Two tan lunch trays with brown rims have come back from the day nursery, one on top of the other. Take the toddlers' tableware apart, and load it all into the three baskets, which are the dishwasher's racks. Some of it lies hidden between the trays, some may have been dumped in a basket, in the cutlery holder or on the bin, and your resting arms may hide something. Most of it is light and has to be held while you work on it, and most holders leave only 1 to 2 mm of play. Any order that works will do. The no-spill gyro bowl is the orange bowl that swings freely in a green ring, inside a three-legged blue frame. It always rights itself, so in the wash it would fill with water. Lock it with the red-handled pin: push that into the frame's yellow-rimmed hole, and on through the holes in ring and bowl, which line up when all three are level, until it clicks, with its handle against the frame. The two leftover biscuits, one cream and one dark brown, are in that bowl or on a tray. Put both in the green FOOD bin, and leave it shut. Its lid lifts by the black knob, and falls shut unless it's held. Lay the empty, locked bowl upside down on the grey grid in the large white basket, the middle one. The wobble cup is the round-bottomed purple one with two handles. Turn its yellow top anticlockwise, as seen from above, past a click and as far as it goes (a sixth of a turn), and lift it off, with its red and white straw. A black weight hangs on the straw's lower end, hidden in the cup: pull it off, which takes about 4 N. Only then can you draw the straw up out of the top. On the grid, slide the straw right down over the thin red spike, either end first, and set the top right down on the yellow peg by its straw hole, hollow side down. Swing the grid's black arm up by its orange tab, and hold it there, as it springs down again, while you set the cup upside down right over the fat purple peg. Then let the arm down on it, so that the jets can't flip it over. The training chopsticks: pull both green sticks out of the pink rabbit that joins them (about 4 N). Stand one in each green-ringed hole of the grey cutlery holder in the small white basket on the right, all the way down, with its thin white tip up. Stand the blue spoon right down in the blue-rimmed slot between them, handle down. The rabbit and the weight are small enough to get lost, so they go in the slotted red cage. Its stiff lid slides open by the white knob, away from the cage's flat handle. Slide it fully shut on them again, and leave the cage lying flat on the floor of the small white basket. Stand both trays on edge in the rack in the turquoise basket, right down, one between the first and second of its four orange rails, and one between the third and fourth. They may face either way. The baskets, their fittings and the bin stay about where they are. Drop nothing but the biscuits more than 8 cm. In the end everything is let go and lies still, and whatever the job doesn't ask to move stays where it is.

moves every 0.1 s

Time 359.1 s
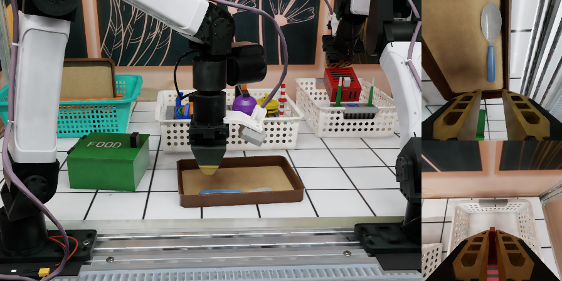C520 R587564559503576565600497500009 L499582433500600500498500400029

R491514512502494504492
R489513510502494504492
R487513511502494504492
R487517512501495504492
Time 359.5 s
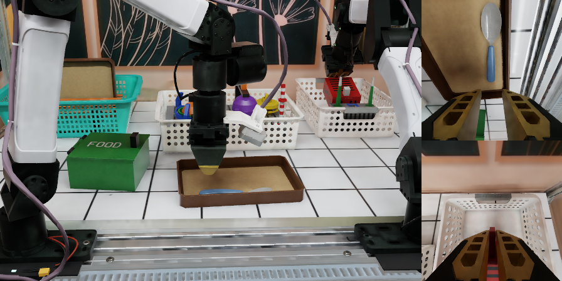C520 R587571560502579562600496501009 L499582433500600500498500400029

R487519512501495504492
R487518512501495504492
R487515510501495504492
R487505510502495504492
